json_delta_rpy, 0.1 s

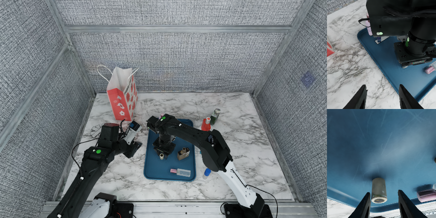R 260 72 36, -23 9 -97, -50 -87 4, 40. L 261 195 182, 56 -46 -69, -63 -78 0, 48. Camera -119 58 896, 63 1 -78, 1 -100 -1

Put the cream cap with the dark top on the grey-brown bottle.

{"right": {"position": {"x": -0.4, "y": 0.2, "z": -2.4}, "grip": 0.44}, "left": {"grip": 0.52}}
